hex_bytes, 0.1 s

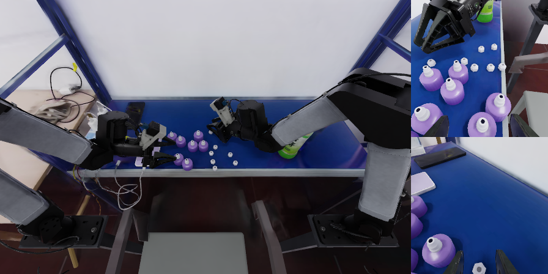R 22 496 436, -73 41 55, 60 0 80, 33. L -112 481 308, 92 36 13, 14 -2 -99, 60. Camera 550, 0 80 60, 100 1 0

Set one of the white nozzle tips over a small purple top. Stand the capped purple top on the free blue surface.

7EB7FA8068137F87F3A677EF8058077F17FD7F958E
